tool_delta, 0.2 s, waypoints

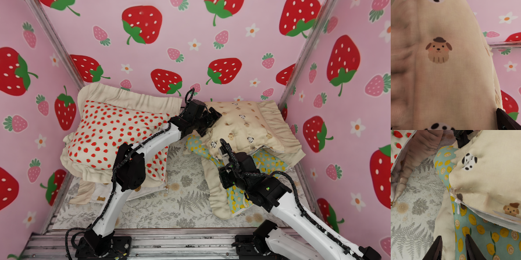R 107 677 356, -33 67 67, 90 0 44, 28. L 87 697 618, 64 55 54, 55 -82 18, 93. Camera 876, 0 78 63, 100 0 0

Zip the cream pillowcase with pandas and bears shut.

R509500503498506504501 L500500500500500500501
